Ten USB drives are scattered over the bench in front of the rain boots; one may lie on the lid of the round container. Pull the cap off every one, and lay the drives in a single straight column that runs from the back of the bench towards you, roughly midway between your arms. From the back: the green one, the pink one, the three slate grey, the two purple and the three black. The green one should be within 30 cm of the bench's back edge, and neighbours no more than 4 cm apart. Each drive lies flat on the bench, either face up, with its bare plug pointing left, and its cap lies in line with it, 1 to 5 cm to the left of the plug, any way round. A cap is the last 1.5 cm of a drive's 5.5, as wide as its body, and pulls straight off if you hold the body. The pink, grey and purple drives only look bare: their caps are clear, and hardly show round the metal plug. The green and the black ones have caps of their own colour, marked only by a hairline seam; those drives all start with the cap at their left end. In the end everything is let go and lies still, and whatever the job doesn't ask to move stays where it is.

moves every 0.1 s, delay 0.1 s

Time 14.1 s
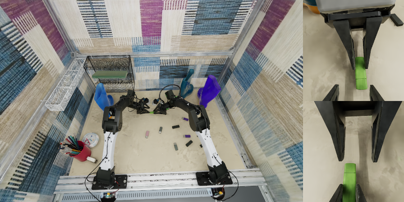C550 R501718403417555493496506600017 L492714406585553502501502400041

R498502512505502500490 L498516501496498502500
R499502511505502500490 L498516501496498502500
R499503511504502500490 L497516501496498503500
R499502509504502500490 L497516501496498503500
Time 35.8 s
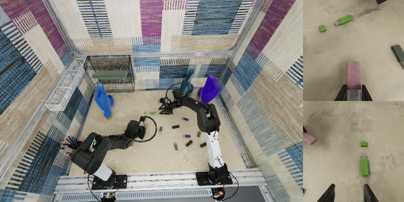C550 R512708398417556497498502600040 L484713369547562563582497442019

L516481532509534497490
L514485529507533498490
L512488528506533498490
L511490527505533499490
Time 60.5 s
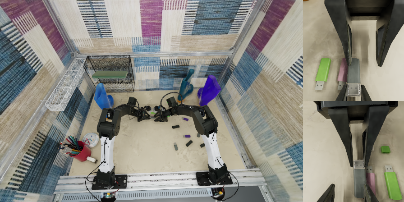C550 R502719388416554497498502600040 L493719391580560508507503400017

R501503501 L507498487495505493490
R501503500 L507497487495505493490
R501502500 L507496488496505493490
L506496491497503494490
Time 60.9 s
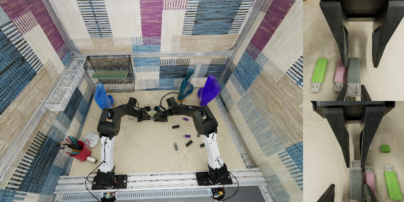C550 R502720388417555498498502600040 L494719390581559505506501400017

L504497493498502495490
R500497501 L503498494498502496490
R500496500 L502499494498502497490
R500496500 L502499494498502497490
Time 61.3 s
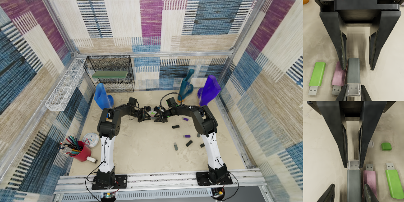C550 R502720388417556498499502600040 L495719389582557504505500400017

R500497500 L502499494498502497490
R500497500 L502499494497501497490
R500496500 L502499495497501497490
R499496500 L502499494497501497490
R500496501 L502499495497501497490
R500496500 L502499494497501497490
R499496501 L502499495497501497490
R499496501500499501469 L502499494497501497490
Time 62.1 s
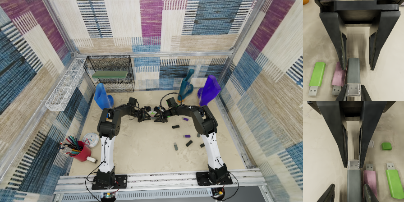C550 R502720388417556498499502600040 L495719389582557504504501400017

R500496501500499501469 L502499494497501497490
R500496501500499501483 L502499495497501497490
R499496499500499501492 L501499497499501497490
R499496498499499501492 L501499497499501497490
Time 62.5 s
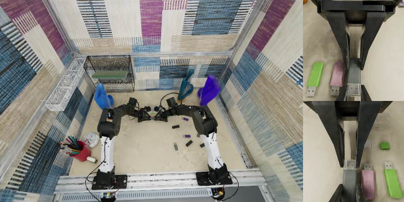C550 R502720389417556499499501600018 L495719389582557503504500400017

R499496498499499501492 L502499497499501497490
R499496498 L498499497499501497490
R499496498 L494499496499501497490
R499497498 L488500496499501497490
R500498498 L484501495498501497490
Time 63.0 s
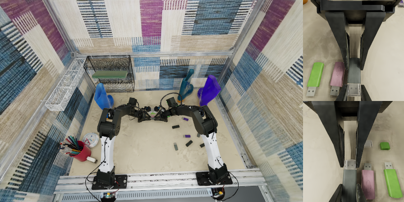C550 R502720389417556499499501600018 L495719389582557503503501400017

R500501498 L479504495497501497490
R502504499 L475506496497500497490
R504507500 L473509497497499498490
R505508500 L475509497497499498490
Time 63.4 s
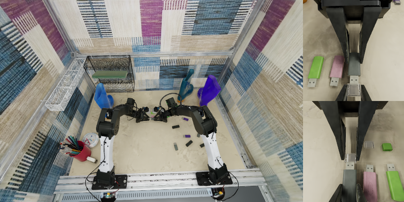C550 R501722388417556498499502600018 L489720389583556503503501400017

R505505501 L482508495497500498490
R504502503 L487507493497501497490
R503501503501499502514 L492505493497501497490
R503500502501499502512 L495503494497501497490
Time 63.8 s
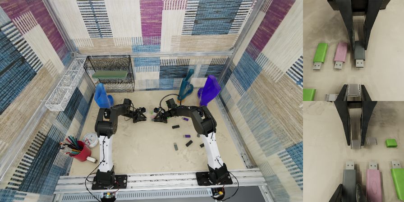C550 R502723387417556497498503600019 L485721389582557504503502400017

R503501502501499501509 L496501494497500497490
R503501502 L497501495496500497490
R503501502 L497501495496500497490
R503501502 L497501495496500497490
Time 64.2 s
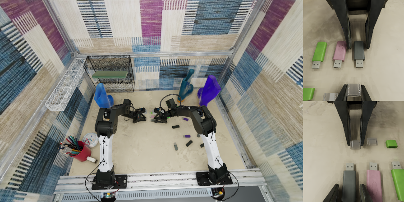C550 R501723387417556497498503600029 L485722389582557503502502400017

R503494502 L497500495496500497490
R502487502 L497500495496500497490
R506472502 L497500496497500497490
R510458502 L497500496497499497490
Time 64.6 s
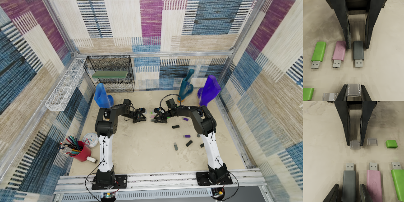C550 R502723387417556497498502600029 L485722389582557503502502400017

R511451503 L496500496497499497490
R516449505504508502500 L497500496496499497490
R519450507506516503500 L497500496496499497490
R523461501506523503521 L497500496497499497490
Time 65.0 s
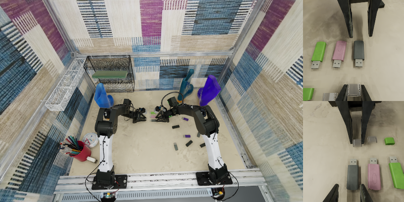C550 R506718386418558497501507600029 L485722389582557503502502400017

R524470501506527503521 L497500496497499497490
R522475504507530503512 L497500496497499497490
R521474507508531503500 L497500495496499497490
R522470510510532503500 L497500495496499497490
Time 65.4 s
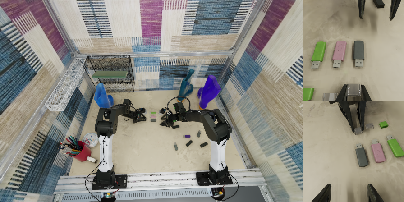C550 R515717379422560514524509597050 L485722389582557503502502400017

R523468511511532503500 L497501496497499497490
R524469509511532503500 L496501496497499497490
R525470507511531503500 L497501496497500498490
R529472507510532503500 L497502495497500498490
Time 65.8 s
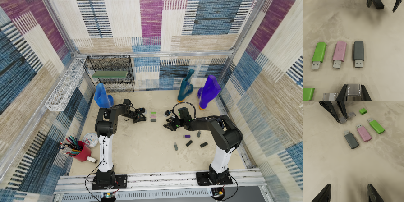C550 R523716376431562537551506586050 L485721389583556503502502400017

R531472507510532504500 L497502496497499498490
R533472506510532504500 L497502496497499498490
R535473505510532503500 L497502496497499498490
R536473504510533503500 L497502496497500498490
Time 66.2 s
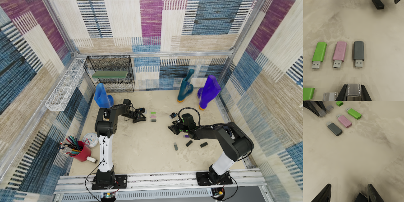C550 R533715372446563555573503568050 L485721389583556503502502400017

R538474503510533503500 L497502495497500498490
R540475501509533503500 L497502496497500498490
R542476500509533503500 L498502496497500498490
R543478498509533503500 L498502495497500499490
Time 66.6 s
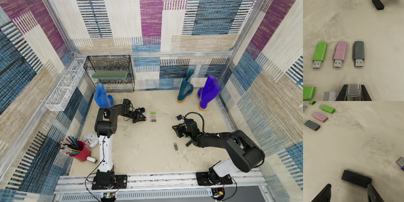C550 R544714368464562570589500546050 L485721389583555503502502400017

R544481495507533502500 L498502496497500499490
R545484491506533502500 L498502496
R546485490506534502500 L498502496
R547486487506534501500 L498502496
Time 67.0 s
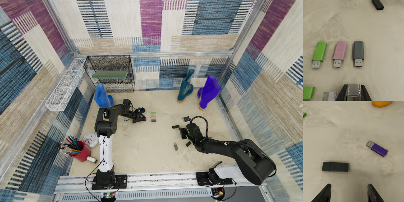C550 R555711364486560579598498519050 L485721389583555503502501400017

R548488484505534501500 L498502496
R549491483505534501500 L498502496
R549494482505534500500 L498502496
R538495487504526500500 L498502496
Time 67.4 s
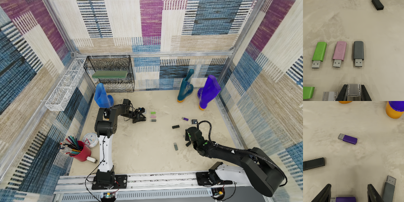C550 R567711359509559580600498490050 L485721389583555503502501400017

R533500490505523500500 L498502497
R530502493506520500500 L499502497
R528504494506519500500 L500501498
R524502496506517500500
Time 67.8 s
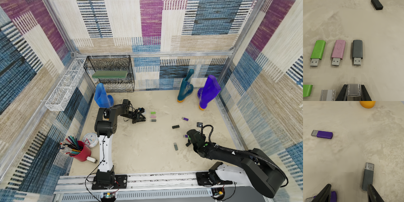C550 R575714355525560576596496472050 L484722388584555502503499400017

R518496500507514501500
R515495503508511501500
R513496505507509501500
R512497505507508500500
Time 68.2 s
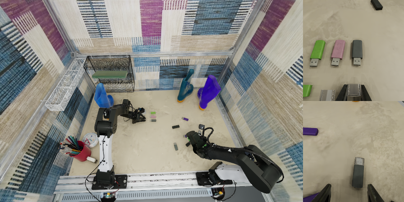C550 R579717353532560573593495463050 L484722388584555502503499400017

R510495507507508501500
R509495507508507501500
R510495507508507501500
R508493507508506500500
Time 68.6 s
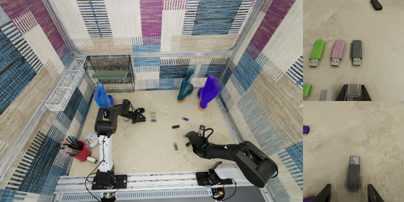C550 R581720353535560572591495460050 L484722388584555501502499400017

R506490507508506501500
R505487507508505501500
R505487506508505501500
R505487506507504500500
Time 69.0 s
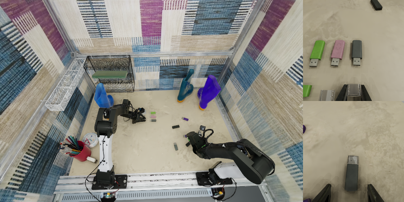C550 R582721353536560572591495459050 L484722388584555501502499400017

R505488506507504500500
R505488505507504500500
R505488505507504500500
R506488505506504499500
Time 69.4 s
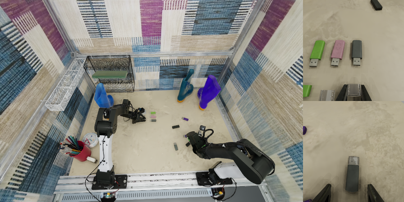C550 R582721353535559572591496458050 L484722388584555501502499400017

R506488505506504499500
R506489505506504499500
R506488505506504499500
R506488505506504499500
R506488505506504499500
R506489505506504499500
R506489505506504499500
R504489505506504500500
R503490504505503500500
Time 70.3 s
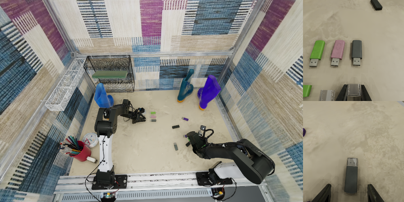C550 R582721354537558572590496457050 L484722388584555501502499400017

R503491504505503500500
R503491504505503500500
R503491504505503500500
R502491504505502501500
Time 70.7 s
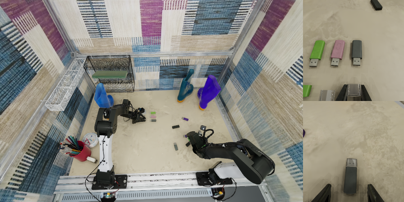C550 R582720354537558572590496457050 L484722388584555501502499400017

R502491504504502501500
R502492504504502501500
R502492504504502501500
R502492504504502501500
R501492504504502501500
R501492503504502501500
R501492503504502501500
R501492504504502501500
R502492504504502501500
R502492503504502501500
R503498507504503501500 L500501499
R505503510504504500500 L500502497
R505508510504504500500 L500503497
R503507510505503501500 L500502499
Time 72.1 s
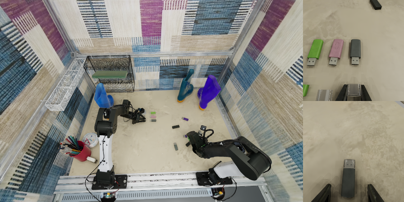C550 R584722354540558571589495454050 L484723387584555501502498400017

R501503509505502502500 L501501502
R501505504 L501501503
R502505500500500500460 L501501503502500500514
R502504498499499499460 L500501503502500500513
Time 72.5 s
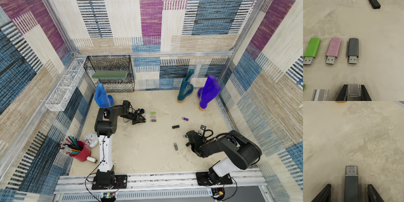C550 R584723358540554574588500452032 L484723386584554501502497400019

R502504496498499499477 L500501503502500500510
R503504495497499499491 L500501503
R503504496497499499492 L500501503
R503504496497499499492 L500501503
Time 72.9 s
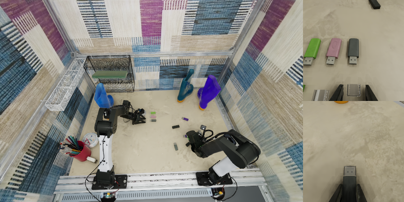C550 R584723358540554574588501452018 L484723386584554501502498400029

R502489496497499498490 L500496502
R502474495497499498490 L500492502
R502460496 L500487502
R500466501 L500487502
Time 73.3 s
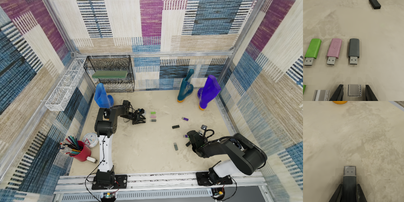C550 R584719357540555574588500452018 L484723387584554501502498400029

R493473502497491498490 L500487502
R486479502495483496490 L500487502
R475481507497476497490 L500487503
R466484513499472499490 L500488503
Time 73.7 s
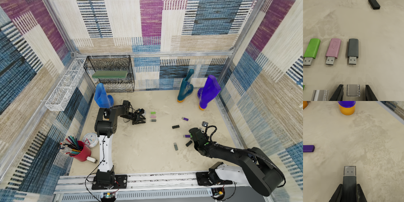C550 R582711357534555576592499460018 L484723386584554500502497400029

R461491515500470499490 L500488504
R457491518502469500490 L500488504
R455490519503469501490 L500488504
R455490519504469502490 L500488504
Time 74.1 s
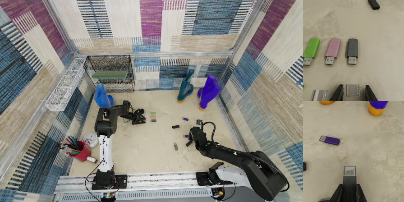C550 R572711360513559580599497486018 L484723386584554500502497400029

R454487519505469503490 L500488504
R453483521506468504490 L500488504
R451480522507468504490 L500488504
R449477524508468505490 L500489505503499501500
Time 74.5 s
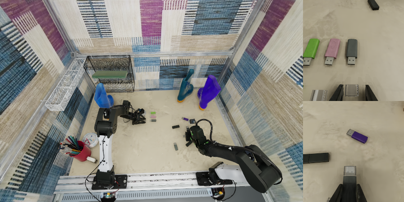C550 R562714362491562578599497514018 L484722386584554500502496400029

R448476523509467505490 L499493504
R450476522508467505490 L499498503
R450476520508467505490 L499500502
R450477519508467505490 L499500502
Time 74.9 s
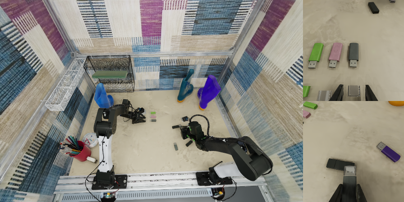C550 R550714366468563571591500541018 L484720387584554501502498400029

R450478518508467505490 L499501502
R452480516507467505490 L499500502
R453480515507467505490 L499500502
R454481513506467504490 L499501502
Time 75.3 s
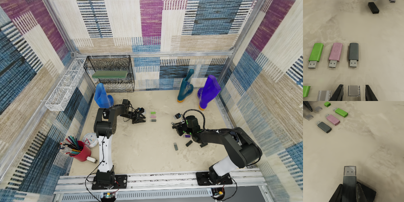C550 R538713371448561559576502565018 L484720387584554501502498400029

R455484510505466504490 L499501502
R456486508504466503490 L499500502
R458489506504467503490 L499501502
R459490505503467503490 L499501502
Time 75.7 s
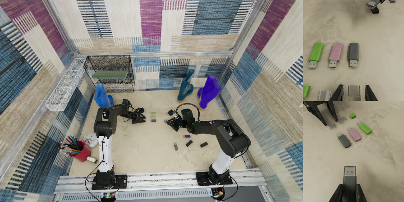C550 R525711376431559543554502584018 L484720387584554501502498400029

R460491503502468503490 L499486502
R461492501502469503490 L499471502
R467493497501474503490 L500466502
R470500493500476503490 L509478495
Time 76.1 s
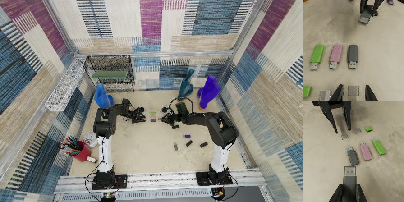C550 R515711381422558524530501595018 L484716387584554501502499400029

R473505491500479503490 L516498487
R476507493500481503490 L519514481497499501500
R479504494500483504490 L520519483498499502500
R482499495501486504490 L515513492
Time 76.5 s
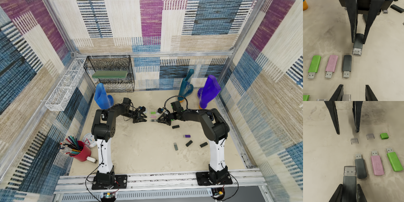C550 R508715381420559510514502599018 L488713382584554500501497400029

R484497495501488504490 L510508500502498501511
R486497495501490504490 L508507504503498501512
R486497495501492504490 L507509503502498501507
R487498496501493504490 L507512500
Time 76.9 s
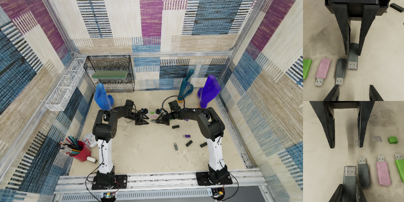C550 R505718381419559503506502600018 L491715380584554500502498400040

R487497497501493504490 L508513499
R487496498501493505490 L507514499
R487496498501494505490 L507514498
R489494497501494505490 L505513499
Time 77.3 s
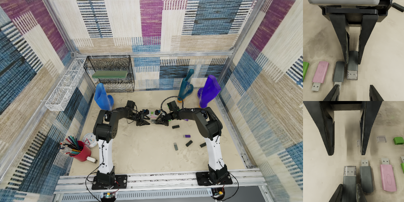C550 R504721380419559501503503600018 L494716380585553501502499400040

R490492498501495505490 L503512500
R491489499501495505490 L501511500
R491488500501496505490 L501511500
R492489499501496505490 L501511499
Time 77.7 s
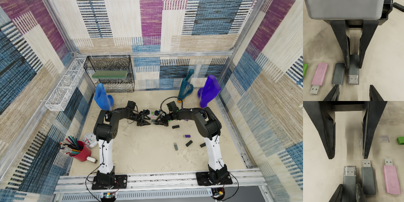C550 R503721380419559500502503600018 L494716380585553501502499400040

R492490498501496504490 L501511499
R492491498501496504490 L501511499
R493491498501496504490 L501511499
R492491498501496504490 L501511499
R492491498501496504490 L501510499
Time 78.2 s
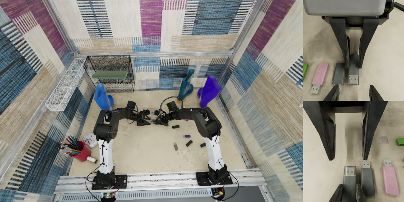C550 R503721380419559500502502600018 L494717380584554502502499400040

R493490498501496504490 L500509499
R492490498501496504490 L500508499
R492490498500496504490 L499507499
R492491498500496504490 L499507498
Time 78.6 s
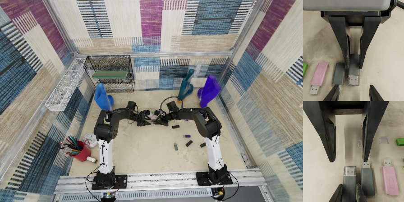C550 R503721380419559500502502600018 L495717380584554502503500400040

R492491498500496504490 L499507498
R493491498501496504490 L499507498
R493491498501496504490 L499507498
R493491498500496504490 L499506499
R493491498500496504490 L500506499
R493491498500497504490 L500506499
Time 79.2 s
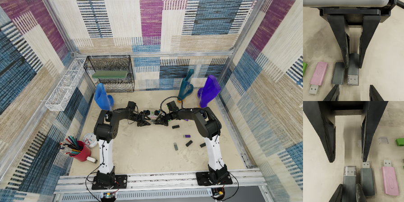C550 R503721380419559500501502600018 L494718380584554502503500400040

R492491498501497504490 L500506499
R493491498501497504490 L500506499
R493491498501496504490 L499506499
R493491498501497504490 L499506499
R493491498501497504490 L499506499
R493491498500497504490 L500506499
R493491498500497504490 L500506499
R493491498500497504490 L500505499
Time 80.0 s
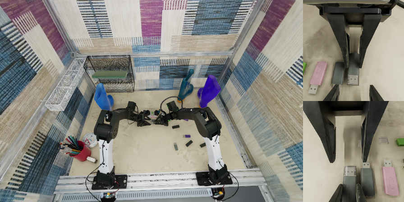C550 R503721380419559500501502600018 L494718380584554502503499400040

R493491498500497504490 L500503499
R493491498500497504490 L500503499
R493491499501497504490 L500502499
R494493500501497503490 L500503499
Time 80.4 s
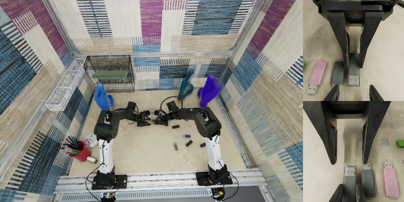C550 R502720380418557499500502600018 L494718380584555502503499400040

R497496500 L500502499
R498498500 L500502499
L500503499
L500502499
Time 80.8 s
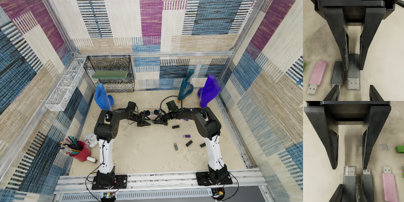C550 R501719380417556498499502600018 L494718380584555502503499400040

L500503499
L500502499
L500503499
L500503499
L500502499
L500503499
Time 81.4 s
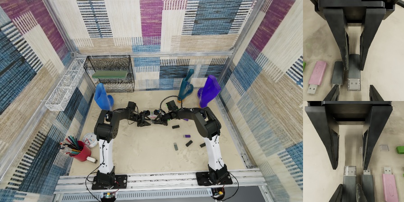C550 R501719380417556498498502600018 L494718380584555502503499400040

L500502499
L500502499
L500502499
L500502499
L500502499
L500502499
L501502499500500498500
L503503499500500496500
L503502500500500496500
L504499500500501495500
